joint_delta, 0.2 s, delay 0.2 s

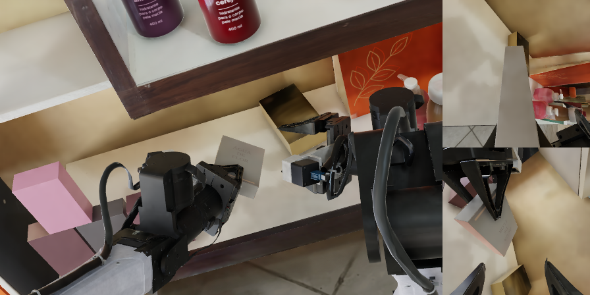R joints -7 85 23 44 -68 -73, 313 -63 147, 47 87 -12, 54 -18 82, 63. L joints -25 62 23 9 2 -67, 300 31 127, 78 -40 -48, 23 -54 81, 24. Camera -298 -117 850, 67 16 -73, -6 -96 -27

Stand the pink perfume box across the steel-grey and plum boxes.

R552602480691522536501 L627431587372723315476
